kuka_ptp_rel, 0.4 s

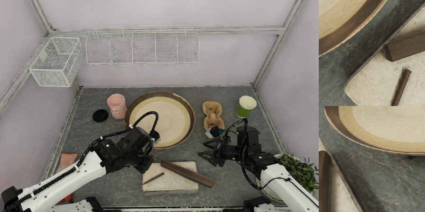R joints 13 54 31 -19 -43 -20, 229 -134 166, 37 79 -49, 84 -51 -19, 56. L joints -48 65 56 -51 1 -8, 184 93 174, 30 -37 -88, -67 -74 9, 28. Camera -115 37 877, 63 1 -78, -1 -100 -2

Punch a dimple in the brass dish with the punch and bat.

R: PTP_REL {A1 11.96, A2 -15.87, A3 -8.07, A4 -1.09, A5 9.29, A6 1.66}
R: GRIP(56.6)
L: PTP_REL {A1 -6.61, A2 6.95, A3 5.63, A4 -5.65, A5 -0.40, A6 7.42}
L: GRIP(27.4)
